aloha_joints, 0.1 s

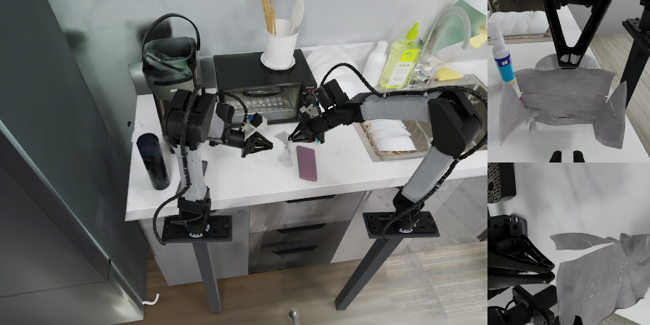R joints 41 89 57 -20 -26 56, 249 6 143, 13 70 -70, -5 -70 -71, 8. L joints -15 97 36 8 70 50, 253 80 108, -5 -96 -26, -100 4 2, 9. Camera -481 180 902, 64 -1 -77, -2 -100 0
[-0.260, 1.694, 0.633, 0.142, 1.230, 0.869, 0.10, 0.722, 1.557, 1.003, -0.346, -0.453, 0.980, 0.09]

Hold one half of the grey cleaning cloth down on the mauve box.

[-0.330, 1.738, 0.624, 0.333, 1.184, 0.730, 0.20, 0.722, 1.557, 1.003, -0.346, -0.453, 0.980, 0.04]
